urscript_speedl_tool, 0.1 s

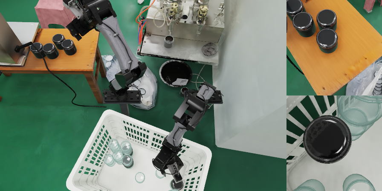R 155 1132 109, 18 84 -52, -94 -1 -35, 78. L -266 598 633, -55 72 42, 62 0 79, 92. Camera 1302, 0 89 46, 100 0 0

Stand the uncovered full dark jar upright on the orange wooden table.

speedl(in_tool([-0.002, 0.006, -0.001, 0.00, 0.00, 0.00]), a=5) # right
rq_move(36) # right
speedl(in_tool([0.000, 0.000, 0.000, 0.00, 0.00, 0.00]), a=5) # left
rq_move(0) # left
